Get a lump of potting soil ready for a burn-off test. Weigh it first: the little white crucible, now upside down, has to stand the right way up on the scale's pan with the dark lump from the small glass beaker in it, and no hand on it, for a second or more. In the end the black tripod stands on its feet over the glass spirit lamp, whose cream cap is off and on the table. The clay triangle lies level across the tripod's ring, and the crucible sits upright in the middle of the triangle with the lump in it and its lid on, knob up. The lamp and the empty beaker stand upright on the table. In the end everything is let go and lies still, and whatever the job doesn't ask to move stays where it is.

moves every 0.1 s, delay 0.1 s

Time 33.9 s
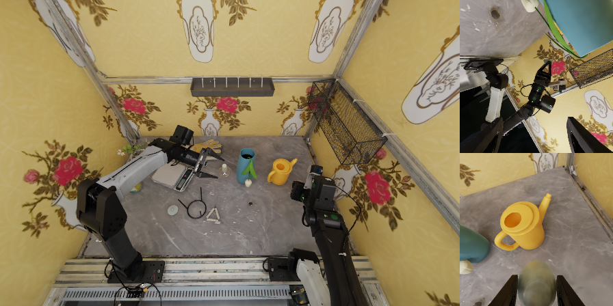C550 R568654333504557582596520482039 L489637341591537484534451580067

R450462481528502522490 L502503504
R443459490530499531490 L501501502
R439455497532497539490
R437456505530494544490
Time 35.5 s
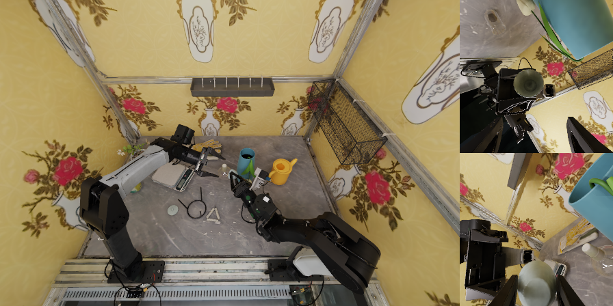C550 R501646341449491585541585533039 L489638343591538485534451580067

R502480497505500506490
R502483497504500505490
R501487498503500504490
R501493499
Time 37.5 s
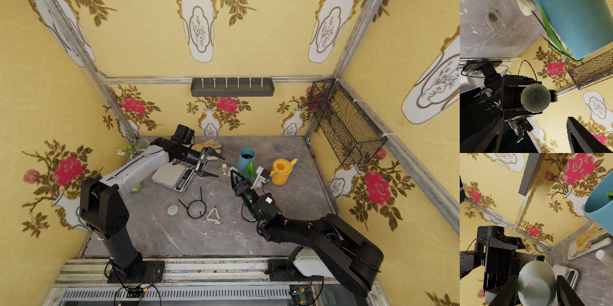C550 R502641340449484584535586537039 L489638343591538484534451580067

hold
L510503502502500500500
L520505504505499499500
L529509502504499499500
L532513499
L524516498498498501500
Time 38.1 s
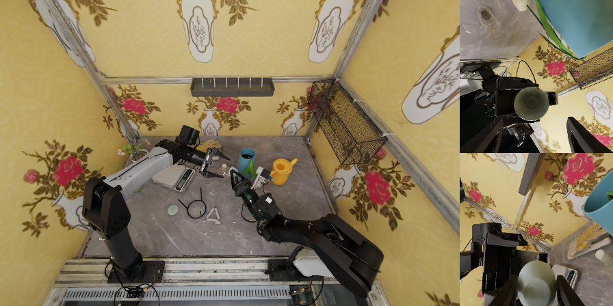C550 R502641340449484584535586537039 L496638342591537484535448578067

L515517498496498502500
L506512502497498502500
L501509502
L500507502
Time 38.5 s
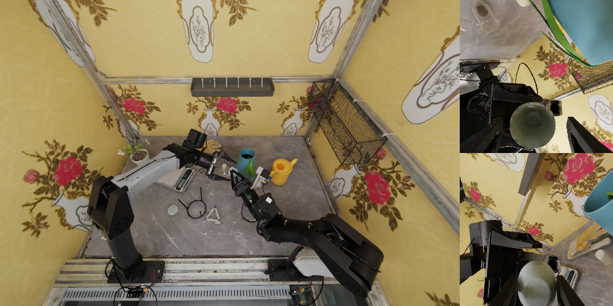C550 R502641340449484584535586537039 L501641341591538483535451580067

L499506502
L499506502
L500505501
L500505501
L499505501
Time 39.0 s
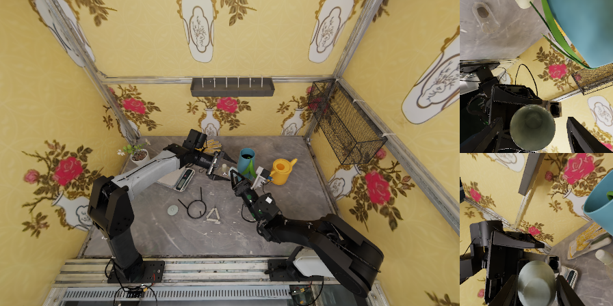C550 R502641340449484584535586537039 L501642341591538484535451580067

L500503501
hold
hold
hold
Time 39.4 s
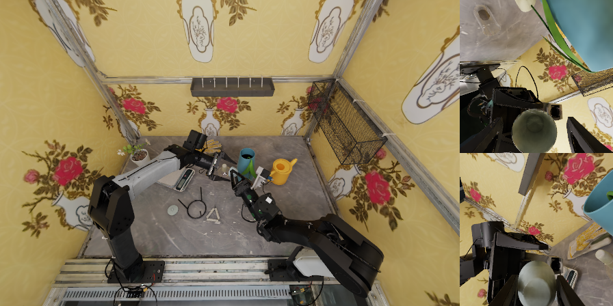C550 R502641340449484584535586537039 L501643341591539484535451580067

hold
L499500499500500500460
L499500500500500500460
L499500499500500500460
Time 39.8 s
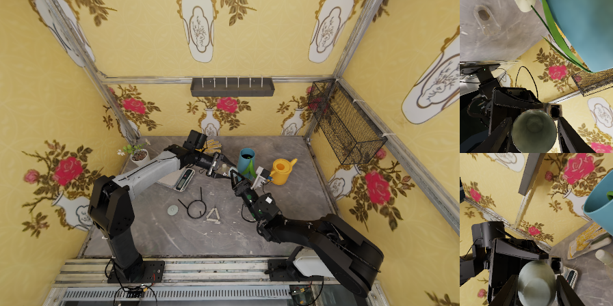C550 R502641340449484584535586537039 L501643341591539484535451580045

L500499499500500500460
L499500500500500500460
L499499499500500500460
R500500500500500500525 L499499500
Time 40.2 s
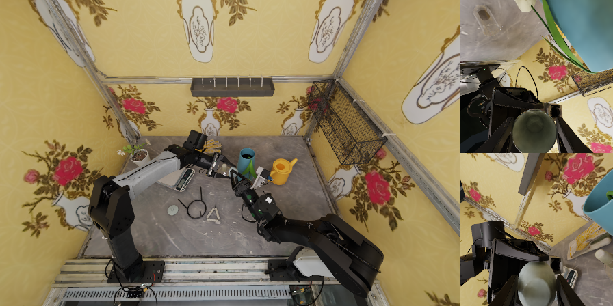C550 R502641340449485585536586537039 L501643341591539484535451580043

R500500500500500500525 L500499500
R500500500500500500522 L500499499
L500499500
hold
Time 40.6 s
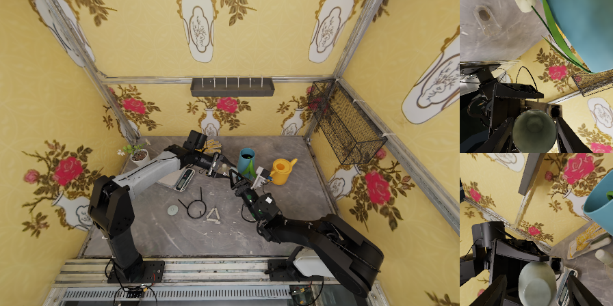C550 R502641340449484584535586537062 L501643341591539484535452580043

hold
R503504495499501499500
R507508491498501498500
R514522480494501492500 L498500501501499501490
R519534474491502486500 L497501502502498502490
R524538474489503476500 L487503506509496505490
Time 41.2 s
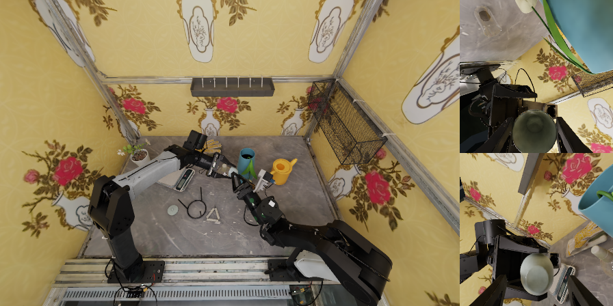C550 R505642336448486585537586536062 L501643341591539484535452580043

R527539480487504467500 L478504508516494508490
R530534488486504458495 L462503510527494512490
R532536494484503451495 L447497514537493515490
R532532498483502448488 L435494518542495518490
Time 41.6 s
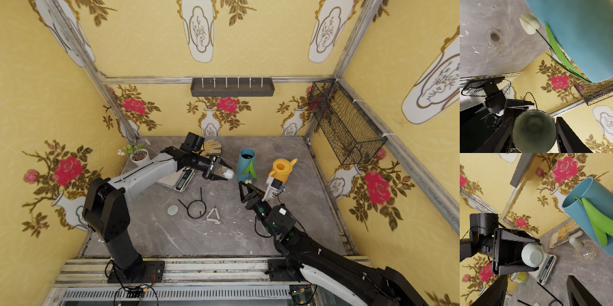C550 R513643328450500586555577532059 L495647342587549494536445575043

R532528496482499449491 L429497519543497522490
R532527493480495450493 L426502520541500525490
R534523491478493452500 L424508519539502528490
R534517489477490455500 L423511519536504531490
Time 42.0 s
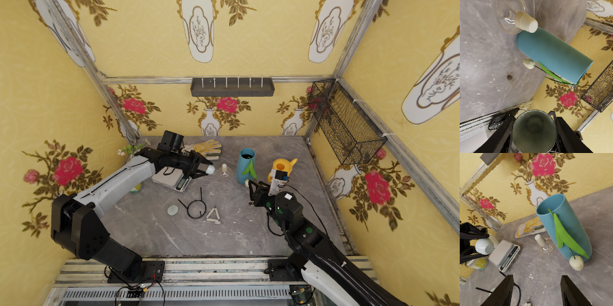C550 R524643330459529587584550522047 L474646348576562520545428553043

R533514488476488457500 L424512519534505533490
R532512490476487461500 L424513520532507535490
R532508492477486464500 L424515521530508537490
R524502497483488473500 L424518522527509539490
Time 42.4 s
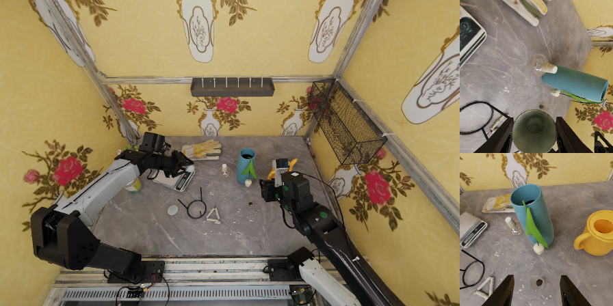C550 R535641330472558577596519521047 L450651354556573539567433530043

R517498501490489480500 L425520522525509541490
R508502498493492487500 L427523524523510543490
R504500497496494493500 L429525525522510545490
R501500497497496496500 L437529525519511543490
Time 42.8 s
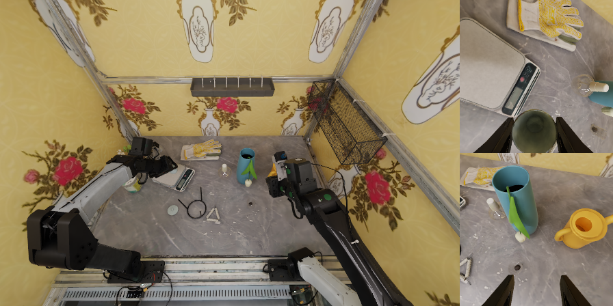C550 R540641332479570568596503527047 L428661358530582549590458515043

R501500499498498498500 L444533524516511541490
L459533519511510532490
L471533515507509524490
L483523510505506515490
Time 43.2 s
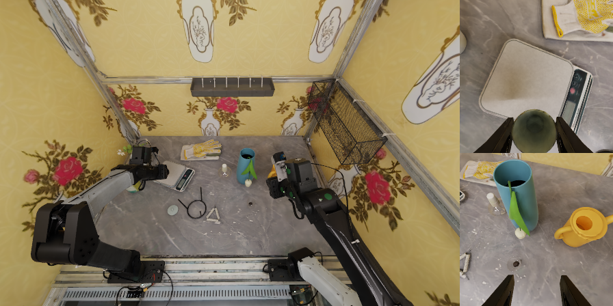C550 R540641331479571567596501529047 L414675360507584554599490502043

L490514508504504509490
L493504507504502505490
L494499508504501504490
L494498507503500503490
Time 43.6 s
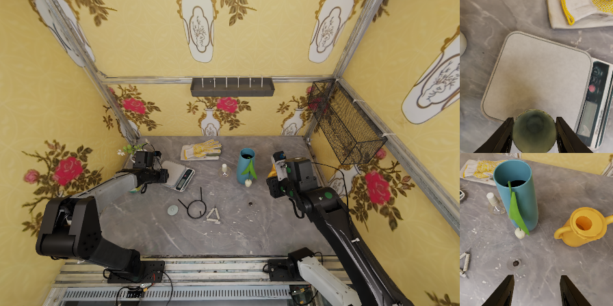C550 R540641331479572566596501529047 L412681360503584554600498498043

L494498506503500503490
L495499505503500502490
L495499505503500502490
L495499504
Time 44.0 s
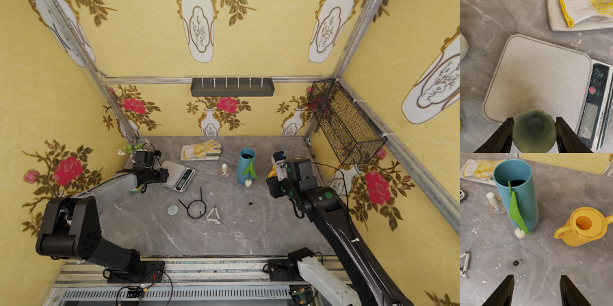C550 R540641331479572566596501529047 L412680361503583555600499497043

L496500503
L498500502
hold
hold
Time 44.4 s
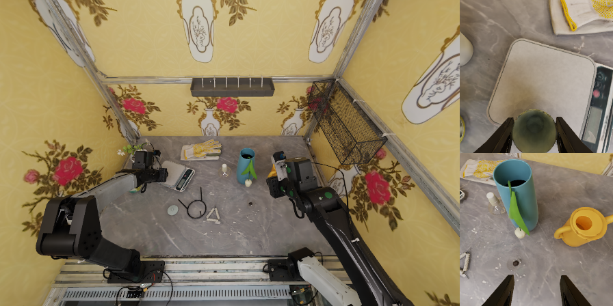C550 R540641331479572566596501529047 L411680362502582557600500497043

hold
L501502501
L501504503
L501504503
L501505504
L502504504501499500490
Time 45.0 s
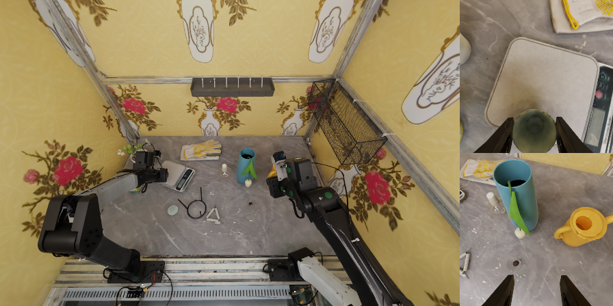C550 R540641331479572566596501529047 L411682362502583556600500497043

L502503504
L502505502
L503506501
L503508499
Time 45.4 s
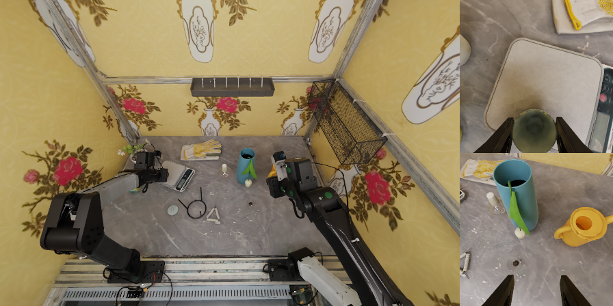C550 R540641331479572566596501529047 L411683363501583556600501498043

L503508499
L503506499
L500500500
hold
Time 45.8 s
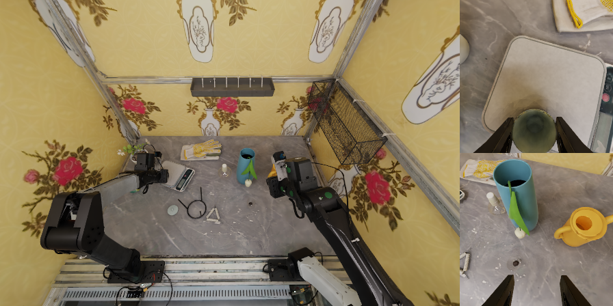C550 R540641331479572566596501529047 L411684363501582557600501498043

hold
hold
L500500500500500500519
L500500500500500500519
L500500500500500500518
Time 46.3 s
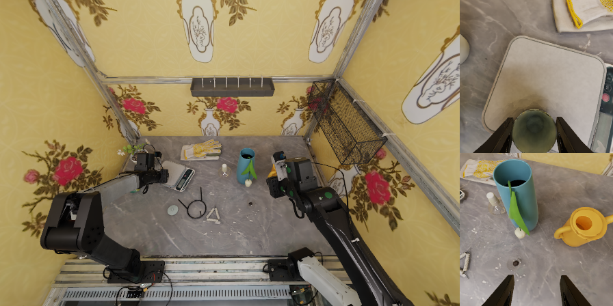C550 R540641331479572566596501529047 L411684363501582557600501498052

hold
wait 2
L500498496498500500500
L500495492496500500500
L500482487496500500500
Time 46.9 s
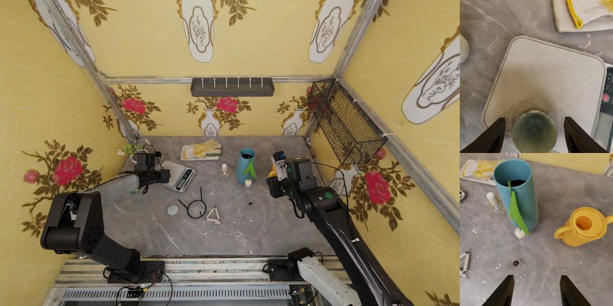C550 R540641331479572566596501529047 L410684363501583556600501498061

L499468484497500500500
L504447488503501502500
L509435493509502504500
L526436498514505507500
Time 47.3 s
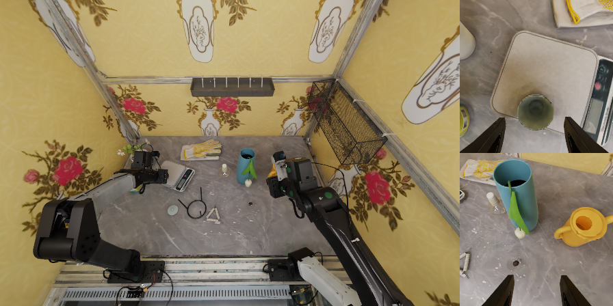C550 R540641331479572566596501529047 L410674359499582557600502498061

L541442501517508509500
L557452498519510509500
L562455497521508507500
L566460493522506504500
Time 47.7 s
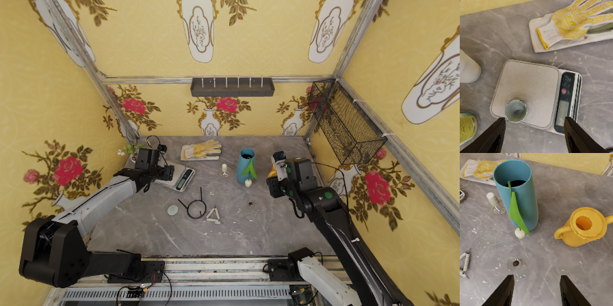C550 R540641331479572566596501529047 L425662359501574567599511487061

L566468489521504502500
L566476484519503499500
L566478483519502497500
L567481481519501494500
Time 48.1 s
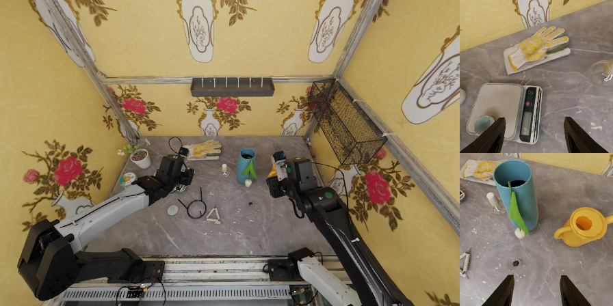C550 R540641331479572566596501529047 L453655353509560580595519476061

L568486480518501492500
L568493477517501490500
L567495476516501489500
L567496475516501486500
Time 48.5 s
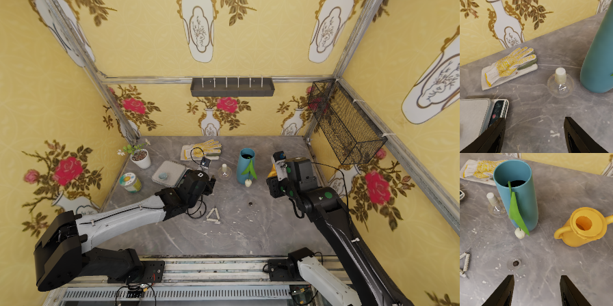C550 R540641331479572566596501529047 L477655344518547586593519470061

L567497474516501484500
L564500471516502481500
L563502470515503479500
L556509468514504477500
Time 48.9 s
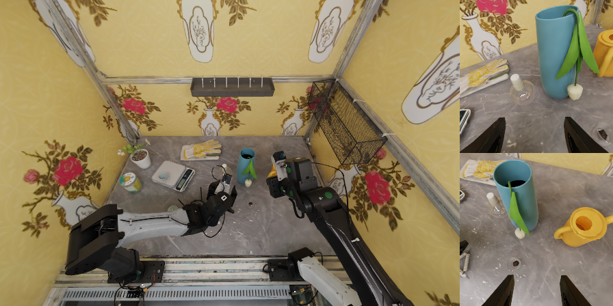C550 R540641331479572566596501529047 L500661334529534589592514464061

L551515467513505475500
L539525468511506478500
L530531469509506480500
L518528476507505487500
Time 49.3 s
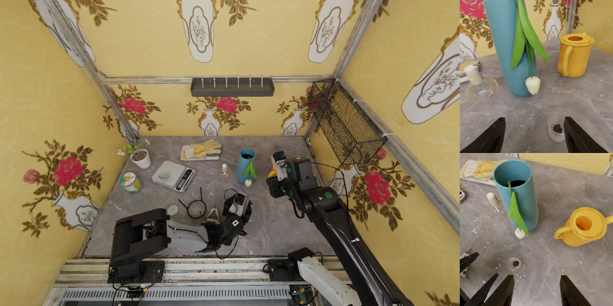C550 R540641331479572566596501529047 L513674325539522589591505459061

L510524482504504493500
L505507489503502495500
L504496494502501496500
L503493495502500497500
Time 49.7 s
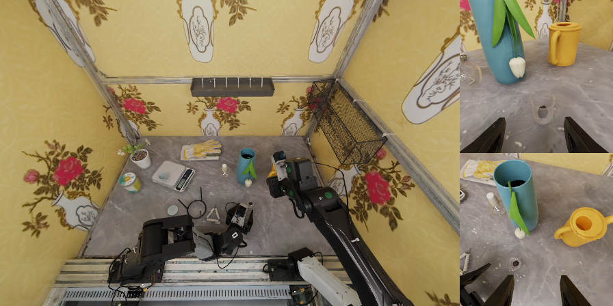C550 R540641331479572566596501529047 L516684321544518588589502455061

L502495495
L502496494
L502497494
L502498495
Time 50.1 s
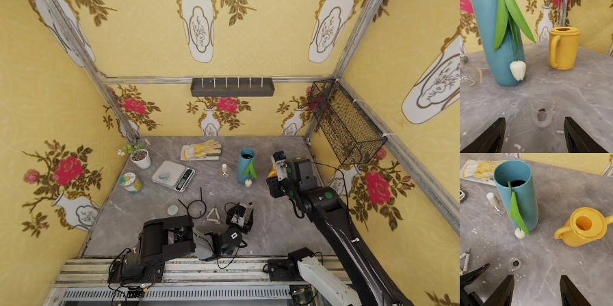C550 R540641331479572566596501529047 L516683320544516589590501455061

L501499498
hold
hold
hold
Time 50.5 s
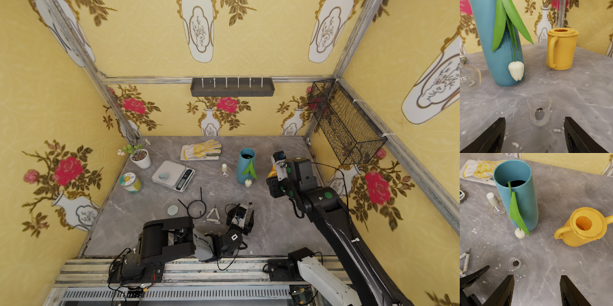C550 R540641331479572566596501529047 L516682320544515588589501455061

L505506503500501499500
L510512506
L516519515500502499500
L521520522
L519514526
